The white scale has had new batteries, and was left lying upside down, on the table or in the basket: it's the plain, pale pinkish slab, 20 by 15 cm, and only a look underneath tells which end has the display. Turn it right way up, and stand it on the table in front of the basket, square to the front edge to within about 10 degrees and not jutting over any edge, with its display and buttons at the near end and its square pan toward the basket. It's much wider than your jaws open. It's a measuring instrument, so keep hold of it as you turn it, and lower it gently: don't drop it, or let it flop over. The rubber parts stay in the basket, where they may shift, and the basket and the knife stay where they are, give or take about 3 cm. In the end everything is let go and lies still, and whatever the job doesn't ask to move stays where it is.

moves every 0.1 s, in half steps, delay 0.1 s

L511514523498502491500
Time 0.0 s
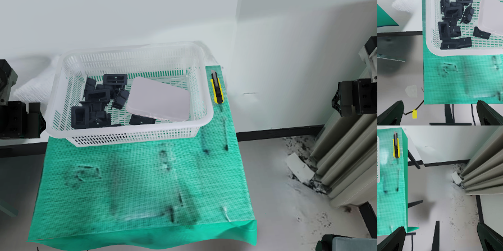C556 R589626349502585553600497502092 L407627337493585552600504507092

L523528549496504483500
L531536566495504478500
L537540572497504472500
L542536571497502470500
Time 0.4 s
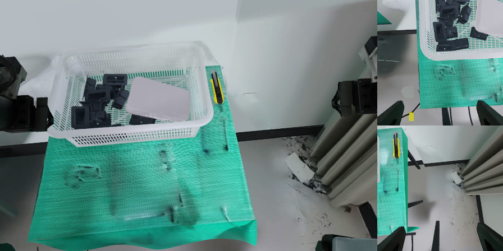C556 R589626349502585553600497502092 L409632346500587549600497505092

L543534567497502470500
L546536570498502468500
L546532572500502469500
L544528569502502469500
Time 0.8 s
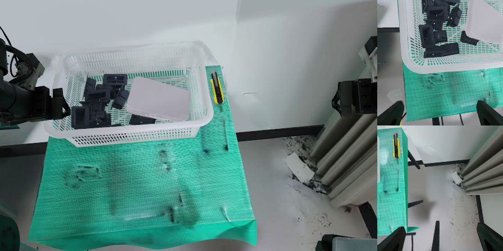C556 R589626349502585553600497502092 L414641357512588545599484504092

L546526572502502469500
L547524574502502469500
L546520572502504469500
L547518574502504469500
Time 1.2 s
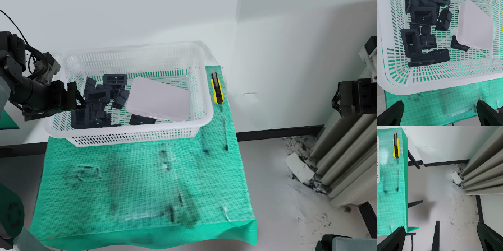C556 R589626349502585553600497502092 L420650367524587542596472503092

L547518576504504468500
L547518576504502470500
L548520572504502468500
L549520575504502468500
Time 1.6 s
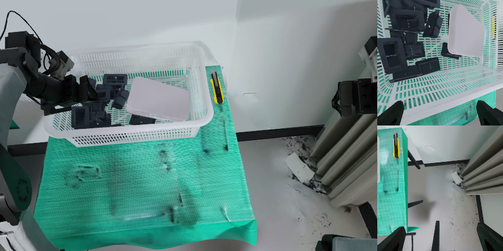C556 R589626349502585553600497502092 L425657378536584541592460502092

L548518570502502469500
L550520573502504468500
L550520573504504468500
L547518568504502470500
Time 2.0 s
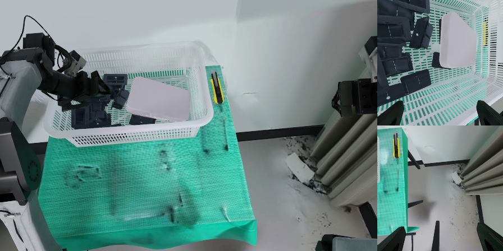C556 R589626349502585553600497502092 L431665389547579539586448502092

L537506549502502476500
L532500543504502478500
L528494542505502479500
L527498540507502481500
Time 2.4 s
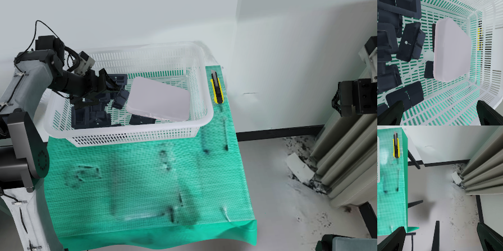C556 R589626349502585553600497502092 L435669395554575538581441502092

L526500534504502483500
L526498529504502485500
L522494528503502486500
L520492528505502487500
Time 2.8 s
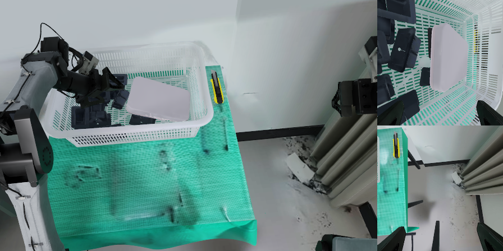C556 R589626349502585553600497502092 L437672398558572538578437502092

L518492527505502489500
L518494525505502489500
L518494525505502489500
L515490520504502491500
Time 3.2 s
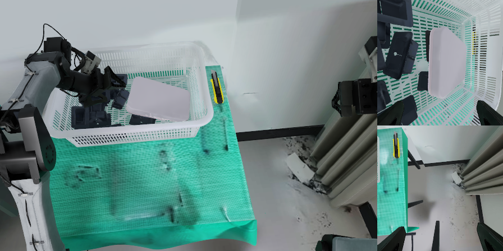C556 R589626349502585553600497502092 L438674400560570538576435502092

L513488516504502491500
L511484513504500493500
L509484513504500493500
L509486513504500493500
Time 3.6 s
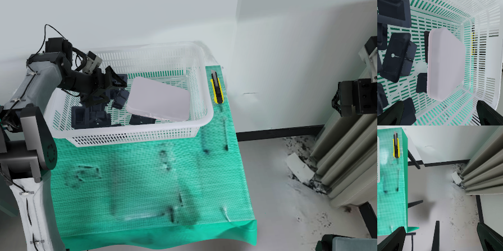C556 R589626349502585553600497502092 L439674401561570538575434502092

L509486513505502495500
L508488510505502495500
L507494506
L503498503
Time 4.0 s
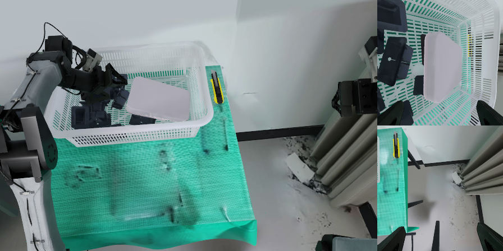C556 R589626349502585553600497502092 L440672402562567539573432500092

hold
hold
hold
hold
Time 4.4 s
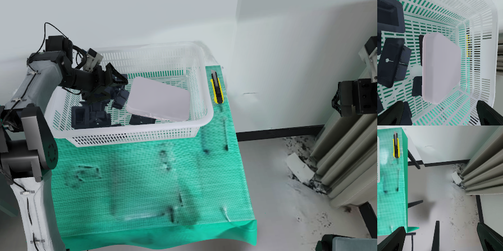C556 R589626349502585553600497502092 L440672402563567539573432500092

hold
L511512505501502502500
L523524508501504502500
L530534506
L532540498
L527544490
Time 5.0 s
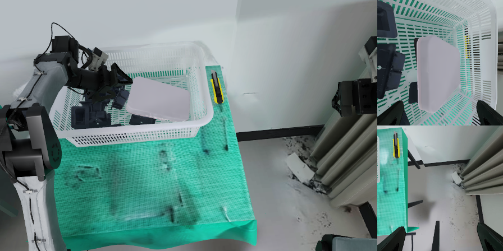C556 R589626349502585553600497502092 L445674405564565541573432494092

L525552482491498502500
L523548483491496502500
L521542481493496502500
L519532484493496504500
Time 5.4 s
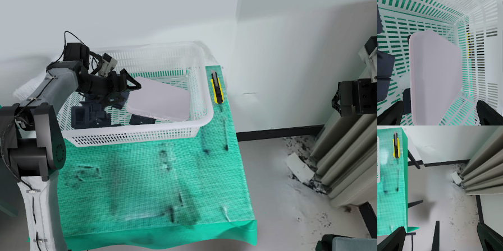C556 R589626349502585553600497502092 L450681405565565540572431494092

L515526481493496504500
L507514487497496503500
L503516486497496505500
L503512486497496505500
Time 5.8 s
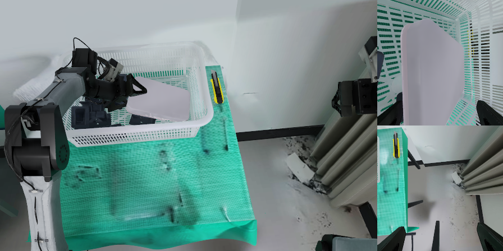C556 R589626349502585553600497502092 L453684404565566539572431496092

L505512487497496505500
L505514487498498501500
L503514486496498499500
L502516486497496497500
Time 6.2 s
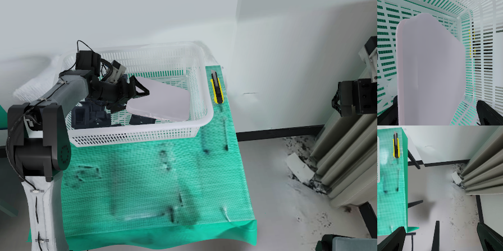C556 R589626349502585553600497502092 L455686404565565539572431496092

L502514486495498497500
L500510484495498497500
L500504485
L500506485
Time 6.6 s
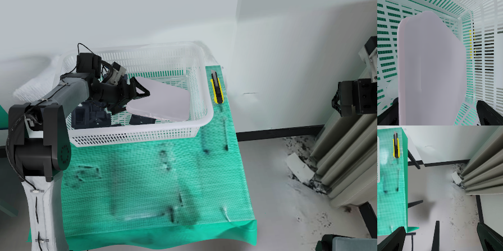C556 R589626349502585553600497502092 L455687404565564540571430496092

L500504485
L498504485
L499498489
L499490496
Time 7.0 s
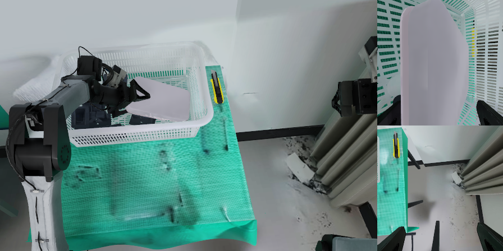C556 R589626349502585553600497502092 L455690402565565538571430499092

L498484500
L500484500
L500484502
L499484504
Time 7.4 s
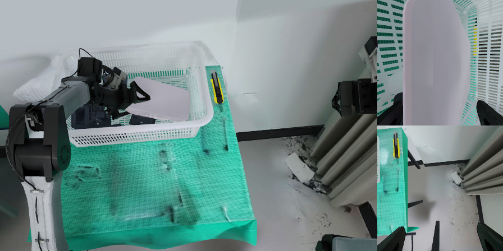C556 R589626349502585553600497502092 L455690402565565538571430499092

L500488502
L500494502
hold
hold
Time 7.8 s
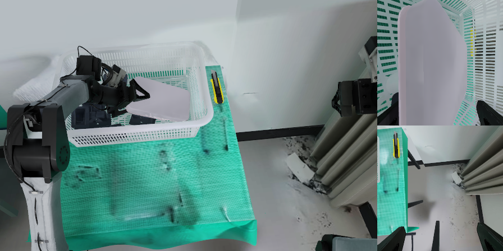C556 R589626349502585553600497502092 L455688402565565539571430498092

hold
L502498500499502496483
L502498500499502489483
L505496503498502485475
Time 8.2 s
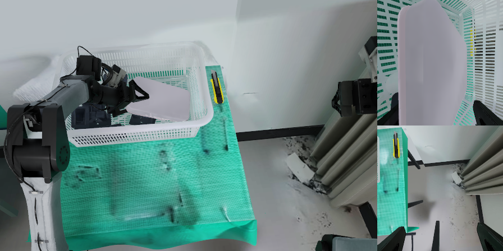C556 R589626349502585553600497502092 L455688402566564539570429498076

L508496502496504483482
L512492501497502479481
L518486503496504474489
L523482498495504470483
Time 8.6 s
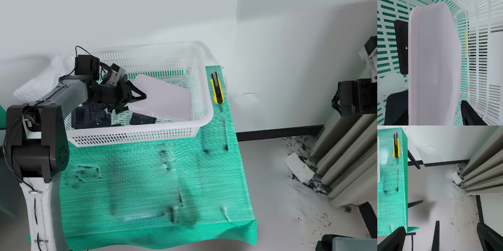C556 R589626349502585553600497502092 L456685403570559539565424498049

L526480494494504467487
L525480492493504471477
L521482489490506475482
L517482490494506482476
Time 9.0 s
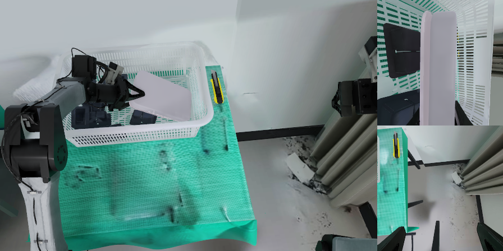C556 R589626349502585553600497502092 L457682403577550539554416500030

L512488493498504491479
L512482493498506491479
L512474493498506491479
L512466493500506492490
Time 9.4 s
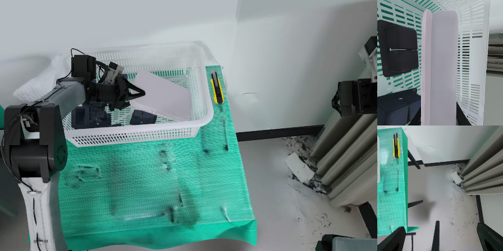C556 R589626349502585553600497502092 L457682403577550539554416501030

L512460493500506492490
L512460495500506492490
L511462499502506492490
L510462501503504495490
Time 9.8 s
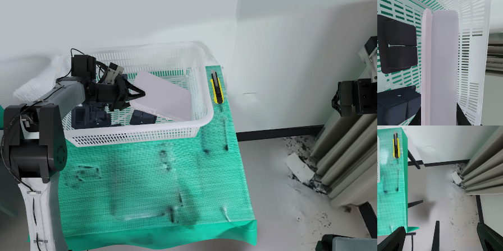C556 R589626349502585553600497502092 L458681402578550538553416503030

L510464502506504493490
L510464502506504493490
L510464502506504493490
L510466502505504495490
L510466502505504495490
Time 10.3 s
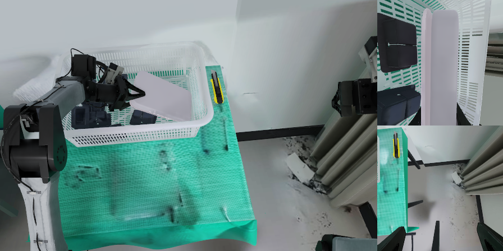C556 R589626349502585553600497502092 L458681402578551537553415504030

L509468504507504496490
L507472504509504496490
L506476501507504496490
L506482501505504497490
